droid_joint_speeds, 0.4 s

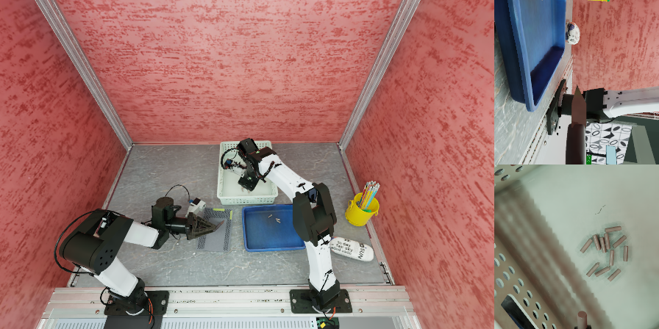R joints 30 118 104 -57 -2 -32, 408 -63 116, 26 19 -95, 87 -47 15, 4. L joints -18 96 22 48 73 -66, 217 65 103, -5 -99 -13, 2 -14 99, 10. Camera -133 -58 888, 64 -1 -77, -1 -100 0

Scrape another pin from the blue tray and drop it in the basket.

[-0.13, 0.27, 0.15, 0.09, 0.04, -0.32, 1.00, -0.01, 0.00, 0.00, 0.00, 0.00, 0.00, 1.00]
